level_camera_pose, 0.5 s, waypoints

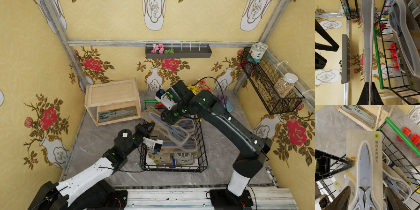R 42 576 417, -41 83 38, 66 -1 75, 53. L -24 645 407, 65 11 75, -10 99 -5, 3. Camera 884, 0 77 64, 100 0 0
R510644354459583538566499575053 L494661352565511575490599495003

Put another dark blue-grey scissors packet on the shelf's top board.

R514641348445580526541499591063 L474659355538516591494599485000
